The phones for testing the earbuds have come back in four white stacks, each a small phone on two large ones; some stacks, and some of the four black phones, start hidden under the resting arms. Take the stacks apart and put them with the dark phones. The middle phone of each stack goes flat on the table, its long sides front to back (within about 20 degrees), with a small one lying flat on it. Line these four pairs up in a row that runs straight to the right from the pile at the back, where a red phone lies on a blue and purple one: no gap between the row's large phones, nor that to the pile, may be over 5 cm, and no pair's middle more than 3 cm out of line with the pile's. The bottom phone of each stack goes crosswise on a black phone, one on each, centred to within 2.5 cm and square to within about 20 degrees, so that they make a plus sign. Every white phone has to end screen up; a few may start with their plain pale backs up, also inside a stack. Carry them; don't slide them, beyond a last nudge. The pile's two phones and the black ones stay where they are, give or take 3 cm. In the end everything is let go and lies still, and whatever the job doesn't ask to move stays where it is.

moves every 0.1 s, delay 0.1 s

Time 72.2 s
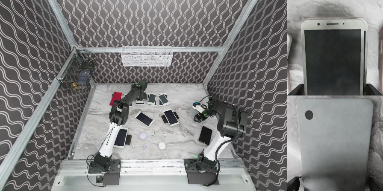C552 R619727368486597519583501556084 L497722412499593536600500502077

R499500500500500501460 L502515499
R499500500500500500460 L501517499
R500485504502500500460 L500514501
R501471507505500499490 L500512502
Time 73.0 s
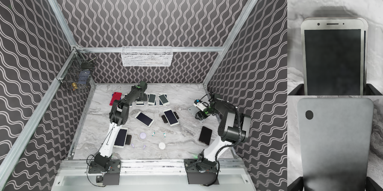C552 R616714369487596525585497552078 L497725413499593536600500502077

R439445515527531519490 L499496499499498500512
R434454514526531525490 L498485497499498500500
R435458517525530531490 L500466491496500494500
R436456521526528535490 L502451485494501489500
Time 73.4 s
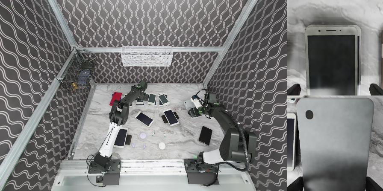C552 R596699367484586548595501531078 L498722414501592538600499502089

R436453523525526539490 L508440474490504475500
R434450524525524542490 L509438466486506465500
R434449525523521545490 L506448458482507461500
R434448524521518547490 L504462454479508460500
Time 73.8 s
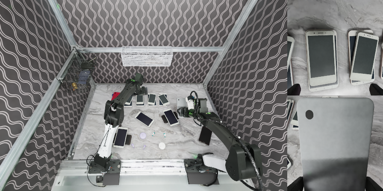C552 R573693366469571563595530512078 L499699411524589538597475498089

R438444523519515549490 L506476450476510461500
R440439521519513550490 L509481449476512461500
R444435519517510551490 L511479450477513460500
R447435517516507551490 L511474451479513459500
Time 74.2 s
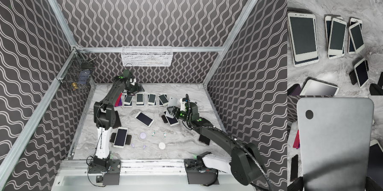C552 R553688365452553570576565504078 L497686400556579525582442498089

R451438516513503550490 L510472453480514457500
R453440513511501550490 L509472454481514456500
R455440509509497549490 L510475458482515457500
R456438505509494549490 L510476461483515457500
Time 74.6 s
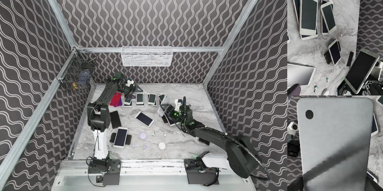C552 R537683366437532571546589500078 L497677390583555509555417500089

R460442503507491547490 L514480466486514463500
R464447501505490546490 L516487470488512468500
R471459500502489540490 L518495479489508477500
R477467499500489536490 L520499487490504484500
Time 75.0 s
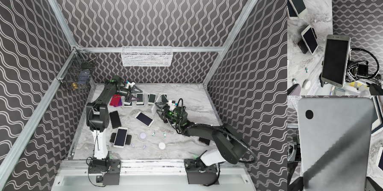C552 R525681366425514565512599492078 L500671382596529496529404500089

R486473499500492528490 L521499489491503488500
R492477500502495521490 L520497488492503491500
R496472501506497516490 L515501489490503492500
R498470502509499512490 L511508489487503494500
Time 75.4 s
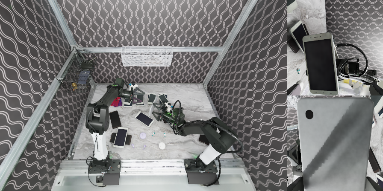C552 R520684365419508559494598479078 L506672379597523495523403501089

R500469503511500510490 L507510491487503495500
R500469503512501509490 L505507492489503495500
R500470504512501508490 L503505492490503495500
R500470504512502508490 L502506492490503496500
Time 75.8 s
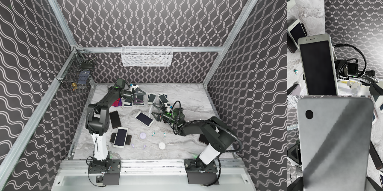C552 R520684365418506557491597477078 L507672378597522494522402503089

R501472504512502508490 L502505491490503496500
R501474503511502507490 L502505491490503496500
R501476503509502506490 L502505492491503496500
R501479502508501505490 L502506493492502497500
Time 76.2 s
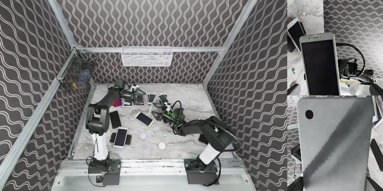C552 R520681365418501557488598481078 L507672378598520493520402506089

R501483502506501504490 L501507496494501498500
R501487502505501503490 L501507499496501500500
R500492501503500502490 L500504502
R500496501 L500502503
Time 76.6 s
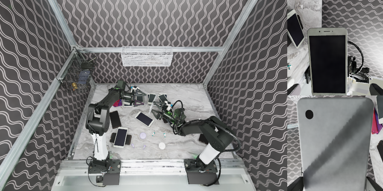C552 R520677366419495558484598487078 L508673375598517490518402512089

L501501504
R499502500 L501499503
R499503500 L500499503
R499503500
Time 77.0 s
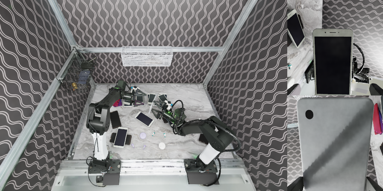C552 R520676366419493558483598488078 L508674376598517490518402512089

R499503500
R499503500
R499502500
R499502499
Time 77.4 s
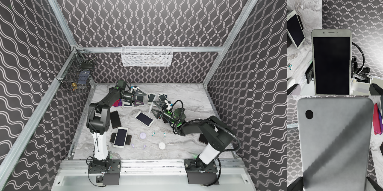C552 R520676366419493558484598488078 L508674376598517490518402511089

hold
R500502499
R500502500 L504503503499500499500
R500502500 L508507506499501498500
R500502499 L514510507498502498500
L519512506497503497500
L523508501497503497500
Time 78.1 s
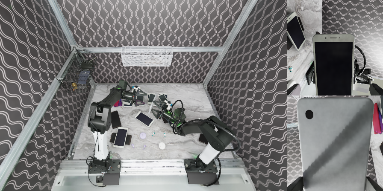C552 R520676366419493558484598488078 L510676378598516489518402512089

L525503495499502497500
L521501492
L517498493
L511491497502498499500
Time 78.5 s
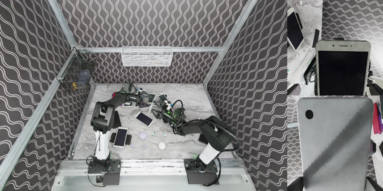C552 R520676366419494558484598488078 L518680376598514484517403515089

L507489499503498499500
L503489500503497500500
L501488500504497500500
L500490499503497500500
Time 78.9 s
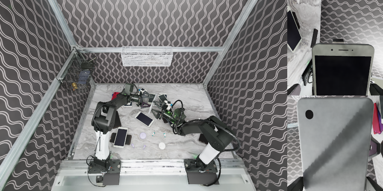C552 R520676366419494558484598488078 L521680376598513484516402516089

L500491498503498500500
L499490498503498500500
L499490498504498500500
L500490498503498500500
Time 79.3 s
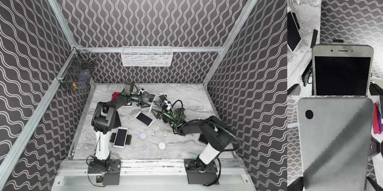C552 R520676366419494558484598488078 L521680376598513485516402516089

L500492499503499500500
L500497500
hold
L500502500
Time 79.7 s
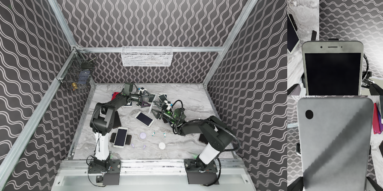C552 R520676366419494558484598488078 L521677376598513486515402513089

hold
hold
hold
hold
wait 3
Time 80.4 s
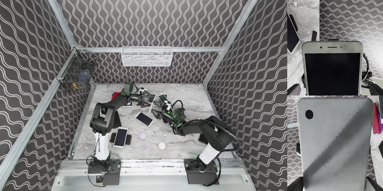C552 R520677366419494558484598487078 L521678376598514486515402513089

L501502499
L502502499
L505503498499501500500
L507503497499502500500
L508503497
